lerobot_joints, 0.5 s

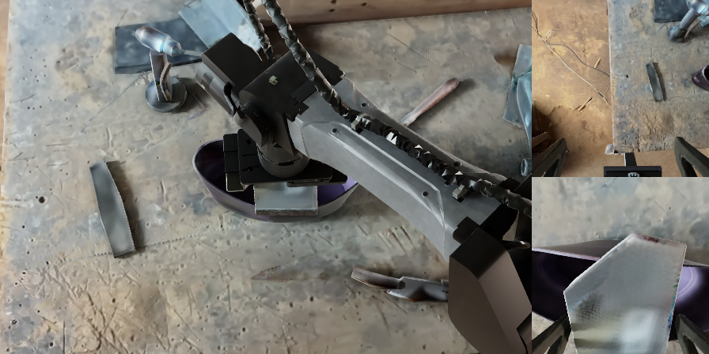R joints 39 119 103 -69 6 40, 338 -30 98, 14 -3 -99, -2 -100 2, 93. L joints 14 78 99 -85 6 12, 278 330 298, 45 0 -89, 0 -100 0, 93. Camera 2 1 859, 40 -1 -92, -7 -100 -2
{"right_j1.pos": 38.9, "right_j2.pos": 118.7, "right_j3.pos": 103.4, "right_j4.pos": -69.5, "right_j5.pos": 5.9, "right_j6.pos": 39.6, "right_grip.pos": 100, "left_j1.pos": 13.5, "left_j2.pos": 78.4, "left_j3.pos": 99.3, "left_j4.pos": -84.8, "left_j5.pos": 5.9, "left_j6.pos": 11.8, "left_grip.pos": 100}

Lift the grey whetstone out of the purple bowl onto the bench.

{"right_j1.pos": 38.9, "right_j2.pos": 117.1, "right_j3.pos": 100.7, "right_j4.pos": -66.9, "right_j5.pos": 6.0, "right_j6.pos": 39.5, "right_grip.pos": 100, "left_j1.pos": 13.5, "left_j2.pos": 78.4, "left_j3.pos": 99.3, "left_j4.pos": -84.8, "left_j5.pos": 5.9, "left_j6.pos": 11.8, "left_grip.pos": 100}
